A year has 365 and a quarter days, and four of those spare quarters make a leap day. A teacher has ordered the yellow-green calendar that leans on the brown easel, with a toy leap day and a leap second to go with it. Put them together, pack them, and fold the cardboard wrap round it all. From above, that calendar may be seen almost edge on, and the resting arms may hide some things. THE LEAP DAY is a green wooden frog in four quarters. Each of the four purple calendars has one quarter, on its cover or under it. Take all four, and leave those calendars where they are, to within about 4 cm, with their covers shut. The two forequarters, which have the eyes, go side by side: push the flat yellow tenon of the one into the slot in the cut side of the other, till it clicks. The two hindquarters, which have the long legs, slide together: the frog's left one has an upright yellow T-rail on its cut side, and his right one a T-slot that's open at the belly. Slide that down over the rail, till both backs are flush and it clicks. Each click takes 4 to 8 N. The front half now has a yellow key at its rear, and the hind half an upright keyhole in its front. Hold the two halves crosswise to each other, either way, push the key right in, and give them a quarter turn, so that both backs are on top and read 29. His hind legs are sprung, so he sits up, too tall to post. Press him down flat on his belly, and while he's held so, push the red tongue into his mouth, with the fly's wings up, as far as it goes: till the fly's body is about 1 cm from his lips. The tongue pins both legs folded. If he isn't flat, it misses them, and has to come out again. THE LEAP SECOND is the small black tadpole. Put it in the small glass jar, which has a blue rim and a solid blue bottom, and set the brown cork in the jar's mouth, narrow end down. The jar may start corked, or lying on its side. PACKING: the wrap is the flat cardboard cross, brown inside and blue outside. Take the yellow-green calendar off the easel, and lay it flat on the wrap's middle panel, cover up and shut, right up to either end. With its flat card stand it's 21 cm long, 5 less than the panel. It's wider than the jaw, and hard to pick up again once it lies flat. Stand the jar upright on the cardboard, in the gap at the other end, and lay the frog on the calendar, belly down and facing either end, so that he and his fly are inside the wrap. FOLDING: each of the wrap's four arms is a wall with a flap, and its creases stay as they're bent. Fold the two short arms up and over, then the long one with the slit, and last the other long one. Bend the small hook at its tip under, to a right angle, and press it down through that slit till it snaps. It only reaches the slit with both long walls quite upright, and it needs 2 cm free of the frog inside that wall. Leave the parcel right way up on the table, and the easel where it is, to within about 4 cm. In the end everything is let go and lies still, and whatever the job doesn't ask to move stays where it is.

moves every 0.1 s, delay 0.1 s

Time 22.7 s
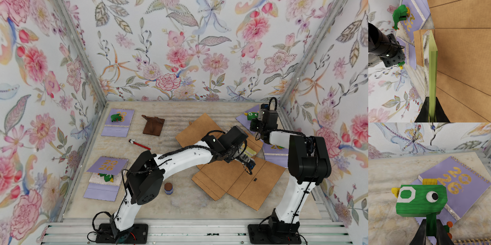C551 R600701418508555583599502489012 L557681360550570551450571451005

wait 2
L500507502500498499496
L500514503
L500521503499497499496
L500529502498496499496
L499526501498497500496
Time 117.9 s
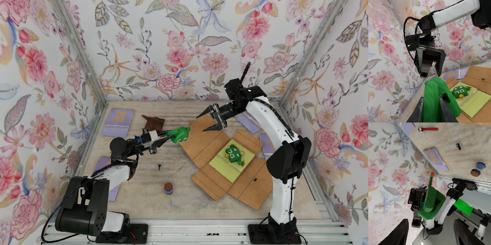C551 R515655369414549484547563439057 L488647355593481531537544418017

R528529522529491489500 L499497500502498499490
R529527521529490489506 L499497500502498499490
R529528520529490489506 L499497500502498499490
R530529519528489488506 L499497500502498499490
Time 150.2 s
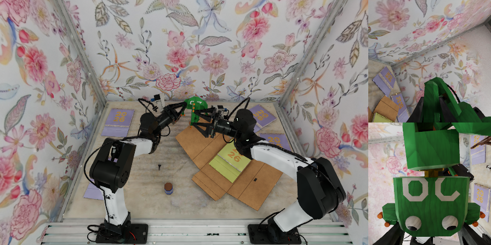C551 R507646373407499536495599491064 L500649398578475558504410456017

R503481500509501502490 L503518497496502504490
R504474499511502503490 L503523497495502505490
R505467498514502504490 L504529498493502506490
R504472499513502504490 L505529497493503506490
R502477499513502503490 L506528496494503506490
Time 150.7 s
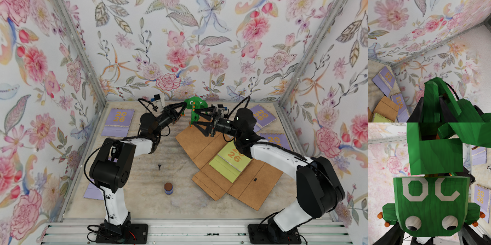C551 R507645374407498536495600492064 L501648398578475558504410456017

R502479499514502503490 L506528496494504506490
R501482499514502503490 L507528495494504506490
R502486503513503502490 L507521494495504505490
R503489505512503502490 L506516494497504504490
R504492507511504501490 L507512493498504503490
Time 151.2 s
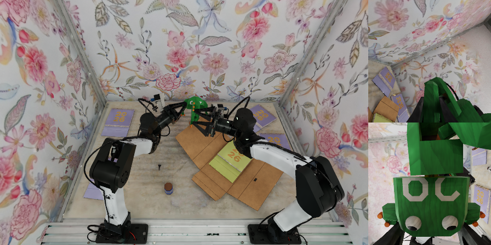C551 R507645374406498535495600493064 L500648398578475558504411455017

R505494508510505501490 L507509492499504503490
R506495509508505501490 L507506491499505502490
R506497510507506501490 L508503491500505502490
R506500511505506500490 L508501490501505501490
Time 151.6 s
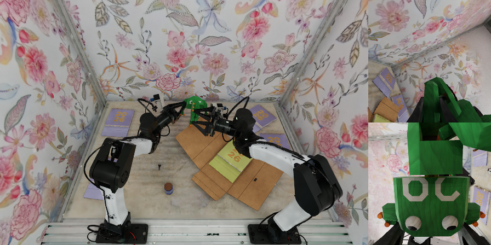C551 R507646374406497535495600496064 L500648398577475558504411455017

R506502510503506500490 L508498490502505501490
R506503510502506499490 L508497490502505501490
R506503510501506499490 L508497490502505501490
R506503510501506499490 L508497490502505501490
R506503510501506499490 L508497490502505501490
R506503510501506499490 L508497490502505501490
R506503510501506499490 L508497490502505501490
R506503510501506500490 L508497490502505501490
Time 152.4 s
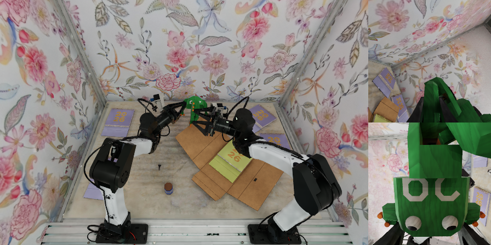C551 R507646375406496535495600497064 L500648398577475558504411456016

R506503510501505500490 L508497490502505501490
R506503509501505500490 L507497491502505501490
R502491502503502494490 L499497497502502508490
R498479494505499489490 L491497503502499516490
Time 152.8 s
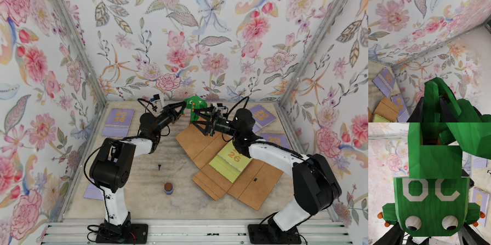C551 R507646375406497535496600498064 L500649398577475559504410456016

R497478494504500484490 L491494502502499522490
R497477491505501481490 L493491499503500524490
R498489493503502479490 L497497497501501526490
R499503497500502476490 L498507499498501527490
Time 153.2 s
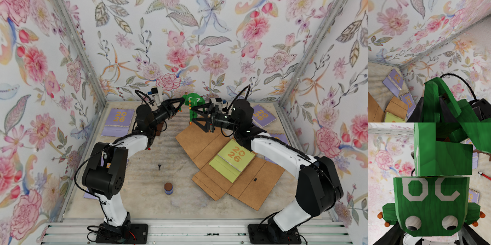C551 R505643375406510534511599501064 L498642399579484559518414452016

R500510497497503475490 L500516500497499529490
R500512497497502474490 L500519500496498529490
R500512496497502475490 L503519497496499530490
R501512497497502475490 L507518494496500530490
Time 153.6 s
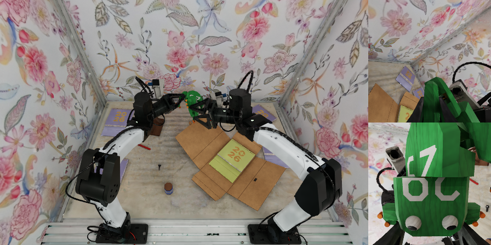C551 R506642376412530536533595501064 L498638399581500559536421451017

R501510496498502475490 L507523494495500531490
R500510495497502475490 L506528495494500532490
R501512495497502476490 L505527493495500532490
R503514497496503476490 L506526492495501531490
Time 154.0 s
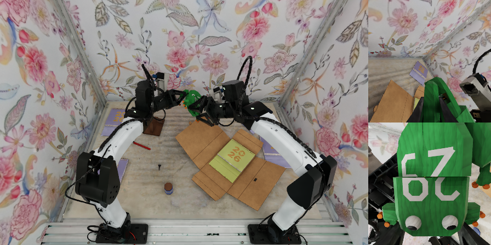C551 R507642377422550537554584500064 L499635400578518560554432451017

R503515497495503483490 L505531493494501525490
R502517495494502489490 L503531494493501517490
R501517493494501495490 L501528495494500510490
R499512493494500499490 L499520498496499506490
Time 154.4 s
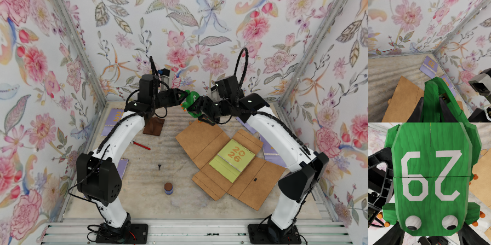C551 R508645376432563536567574498064 L500636399574531560565442451016

R498510494495500501490 L496512500498498503490
R499511493494500502490 L495509501498498502490
R499510493494500502490 L495509501499498502490
R499507493495500502490 L496505501
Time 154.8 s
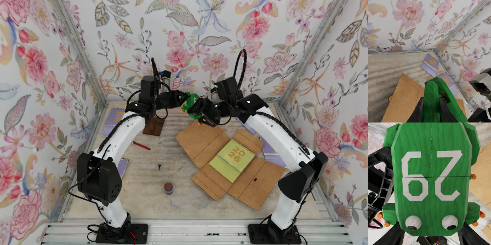C551 R508646375432565535568573497064 L501638399573532560565442452016

R499505493495500502490 L496503501
R499504493495500502490 L496502501
R499504493495500502490 L496502501
R499504493495500502490 L496501501
R499504493495500502490 L496502501
R499504493495500502490 L496502501
R499503493495500502490 L496501501
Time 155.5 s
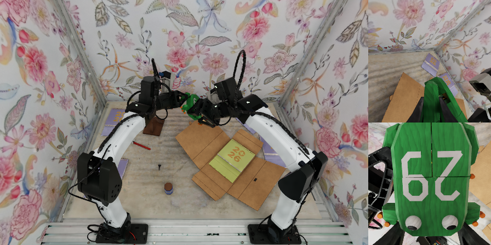C551 R508647375432565535568573497064 L501639399573533560566442452017

R499502493496500502490 L496500501
R500501494497500501490 L496498501
R500501495497501501490 L496498501
R500501495497501501490 L496498501
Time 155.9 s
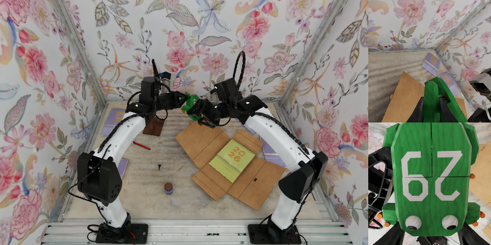C551 R508648375432565534568573496064 L500640398573534560566442452017

R500501494497501501490 L496498501
R500500494497500501490 L496498501
R500500494497500501490 L496497501
R501500494497500501490 L496497501
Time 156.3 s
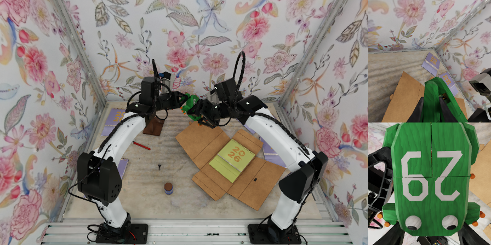C551 R508648375432565534568574496064 L500640398573534560566442452017

R501500495497500500490 L497497501
R501500495497500500490 L497497501
R500500495497500500490 L496497501
R501500494497500500490 L496497501
R501500495497500500490 L496497501
R501500495497500500490 L497497501
R501500495497500500490 L497497501
R500500495497500500490 L496497501
R501500495497500500490 L496497501
R501500495497500500490 L497497501501498501529
R501500495497500500490 L497498501501498501529
R500500495 L496497501501498501523
R497502495 L501496498
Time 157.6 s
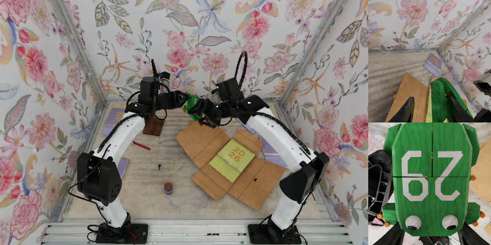C551 R508647375431564534566575494064 L499640399572534561567443453044

R497502496 L501496498
R498502496 L501496498
R498502496 L493491487500501499500
R497502496 L485486475500503499500
R497501496 L482484471500504499500
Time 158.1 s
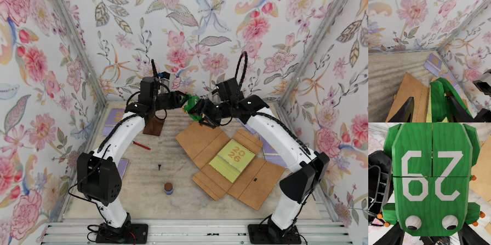C551 R509648375431565533566574492064 L499640398572534560567443452044

R497500497 L475487469500506502500
R496499498 L468502475498505506500
R507509496497501496490 L464528486495506512500
R518519495493505492490 L466543492494508516500
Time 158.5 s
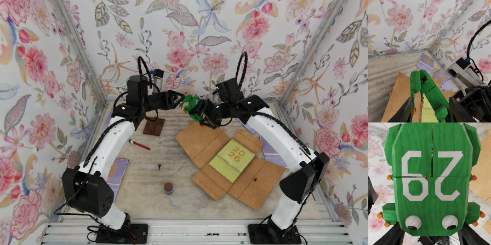C551 R509648375433566534567573491064 L494629388578528556562447442044

R520522493492505491490 L474544495494508515500
R527527492490507489490 L475543495494510516500
R532527491490508488490 L475541496495511516500
R529522490491507489490 L475537497496510515500
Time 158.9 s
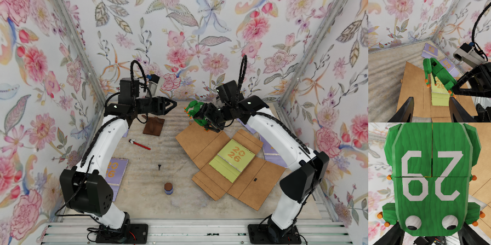C551 R516656374441575532572566479064 L487637386579538549562455435044

R531522488490507489490 L473540494496510516500
R533521487490507489490 L472541492495511517500
R529518487491506490490 L474537493495510515500
R529522485489506489490 L471540494494510517500
